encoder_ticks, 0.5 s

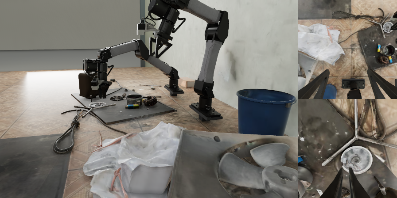R joints 16 147 135 -70 -10 -49, 499 -77 62, 7 20 -98, 91 -42 -2, 16. L joints 13 77 98 -85 6 11, 273 296 333, 42 1 -91, 0 -100 0, 92. Camera 506 1255 410, -20 -94 -27, -98 21 0
2226,3725,3584,1253,1938,1493,16,2191,2929,3160,1080,2113,2176,92

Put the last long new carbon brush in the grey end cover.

2329,3497,3318,1290,1995,1640,22,2191,2929,3160,1080,2113,2176,92
